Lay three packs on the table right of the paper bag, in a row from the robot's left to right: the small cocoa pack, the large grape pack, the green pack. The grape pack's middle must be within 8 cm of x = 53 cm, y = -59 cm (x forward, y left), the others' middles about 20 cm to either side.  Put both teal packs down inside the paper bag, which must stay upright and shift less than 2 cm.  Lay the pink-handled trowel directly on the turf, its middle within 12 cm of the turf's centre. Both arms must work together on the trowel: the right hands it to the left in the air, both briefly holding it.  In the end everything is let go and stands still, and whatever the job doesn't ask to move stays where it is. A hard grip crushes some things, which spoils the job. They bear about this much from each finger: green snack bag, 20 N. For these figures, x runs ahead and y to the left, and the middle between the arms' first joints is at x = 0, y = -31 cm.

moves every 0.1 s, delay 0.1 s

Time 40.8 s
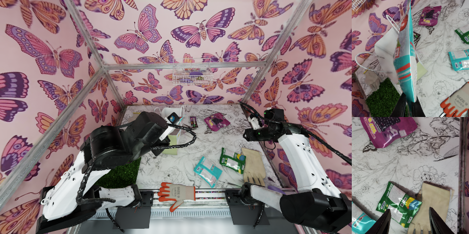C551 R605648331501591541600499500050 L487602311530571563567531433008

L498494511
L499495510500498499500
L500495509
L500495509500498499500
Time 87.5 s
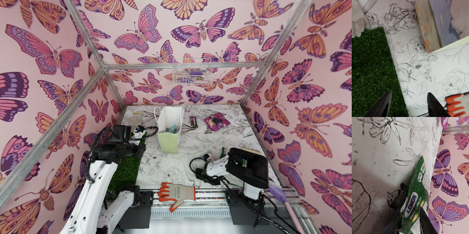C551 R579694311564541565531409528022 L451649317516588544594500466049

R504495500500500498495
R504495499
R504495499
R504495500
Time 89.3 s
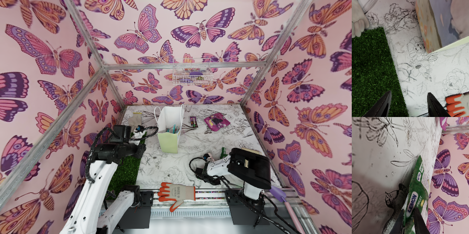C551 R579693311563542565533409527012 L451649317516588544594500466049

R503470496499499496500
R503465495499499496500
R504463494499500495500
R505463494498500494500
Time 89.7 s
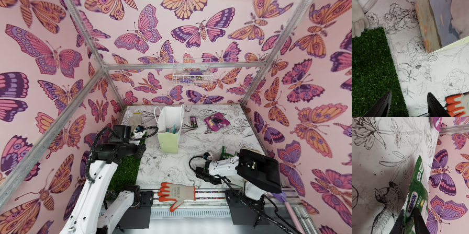C551 R578686311562543565535410526012 L451649317516588544594500466049

R505463493498500493500
R507471494498500493500
R508479495499500493500
R509487496499500494500
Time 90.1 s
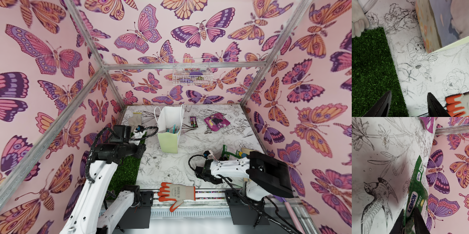C551 R577679310563543565534410527012 L451649317516588544594500466049

R507489497499500495500
R506491498499499495500
R506491498499499495500
R505491498499499496500
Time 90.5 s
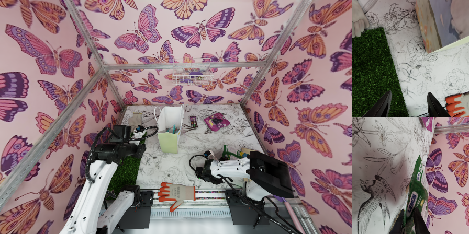C551 R578679309564542564533410527012 L451649317516588544594500466049

R505491498499499496500
R505491498499499496500
R505491498499499496500
R505491498499499496500
R505492499499499496500
R504494499500499497500
R502496500
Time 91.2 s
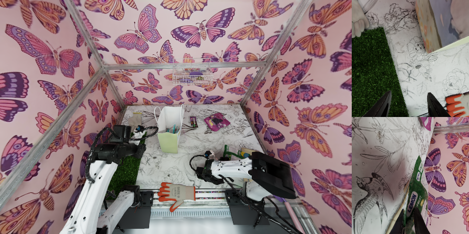C551 R578677309564542564531409528012 L451649317516588544594500466049

R501498500
R501498501
R501498501
R501498501
R501498501
R501498501
R501498501
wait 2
R498499516499494499500
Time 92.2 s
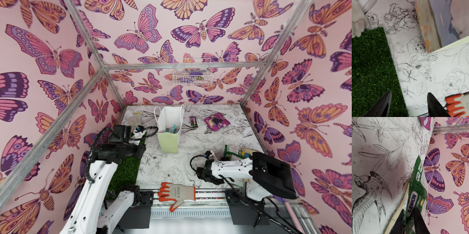C551 R579677309565541564530409528012 L451649317516588544594500466049

R495500531498489499500
R494501531498489499500
R495500532499489500500
R496500532499490500500
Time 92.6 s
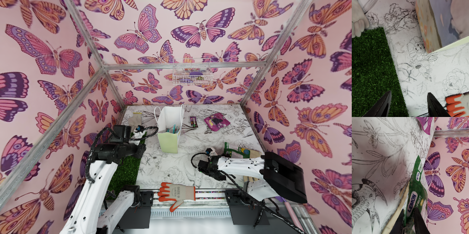C551 R580676315560544567529410533012 L451649317516588544594500466049

R500497535501492502500
R500493538502492502500
R498491540503490502500
R497490542503489503500
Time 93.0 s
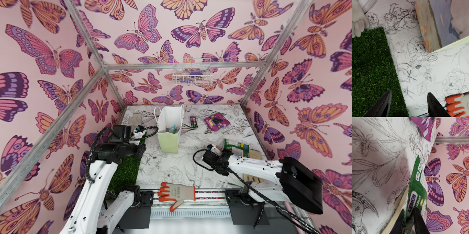C551 R584675323557546568529411536012 L451649317516588544594500466049

R496489545504487505500
R493489548504484507500
R494486552506481507500
R494480556509479506500
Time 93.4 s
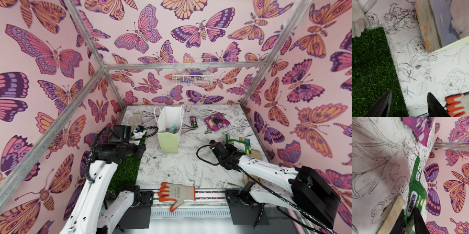C551 R590674332553549570526413541012 L451649317516588544594500466049

R490479549510480506500
R491474550513479504500
R496471552515478503500
R502469554517478503500
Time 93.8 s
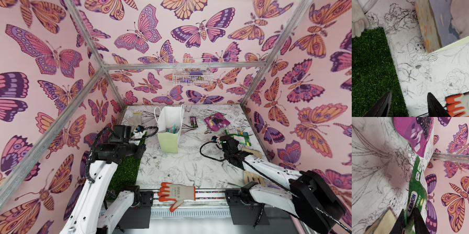C551 R594673342543549576522413544012 L451649317516588544594500466049

R507469555517477502500
R506470555518475500500
R508469554518475499500
R499467546519478499500
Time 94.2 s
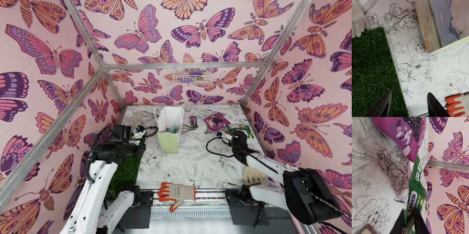C551 R604674352534548581518412545012 L451649317516588544594500466049

R501464546520478498500
R506461550522477498500
R515461555522477497500
R509460546522481497500
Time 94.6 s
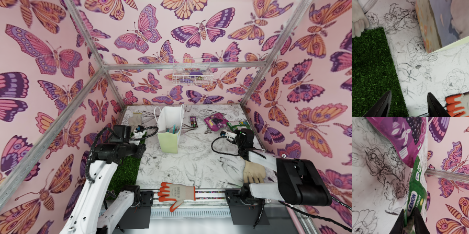C551 R611676360524547585513412546012 L451649317516588544594500466049

R505462545522478495500
R507467545522476494500
R515474548521476494500
R515485543519478494500
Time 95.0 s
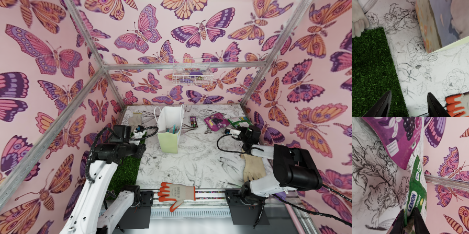C551 R618678369513544589508410544011 L451649317516588544594500466049

R506491538518478495500
R501498534517478495500
R497490528517482495500
R500490524515488496500
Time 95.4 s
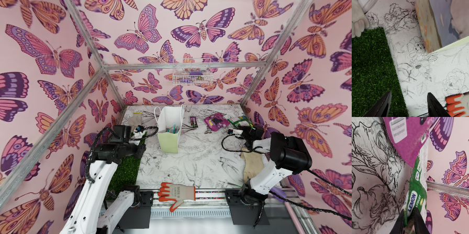C551 R623688375501545590504410544011 L451649317516588544594500466049

R503488523514493496500
R507491524513496496500
R508491521512498496500
R506490519511498497500
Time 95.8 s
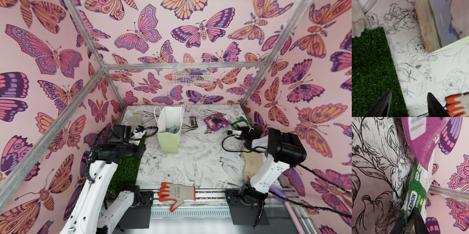C551 R624692378500544590504410544011 L451649317516588544594500466049

R505493516509498497500
R504496515508498498500
R503498512507498498500
R502501510506498499500
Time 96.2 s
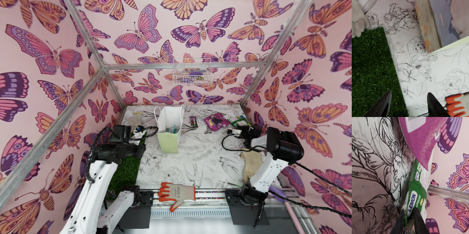C551 R625692380500543590503410543011 L451649317516588544594500466049

R501503509505498499500
R501506508504498499500
R501508507503498500500
R500508505503498500523
